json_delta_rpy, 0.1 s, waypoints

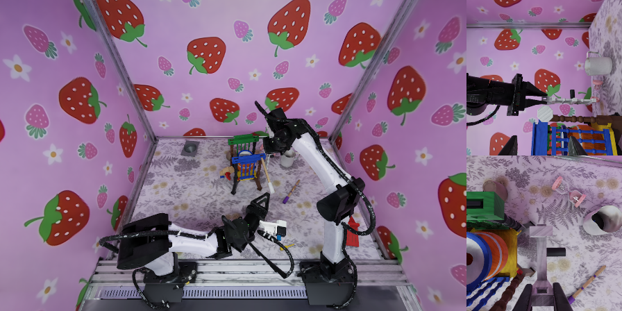R 434 -108 260, 48 8 -87, 16 -99 0, 18. L 199 -62 243, 81 -58 4, 5 -1 -100, 44. Camera -124 55 882, 64 0 -77, 0 -100 -1

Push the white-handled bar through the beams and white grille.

{"right": {"position": {"x": -5.0, "y": 15.0, "z": 0.0}, "rotation": {"roll": -0.1, "pitch": 0.0, "yaw": 0.4}, "grip": 0.00}, "left": {"position": {"x": 10.0, "y": -5.0, "z": 0.0}, "rotation": {"roll": 0.1, "pitch": -0.1, "yaw": 0.1}, "grip": 0.47}}
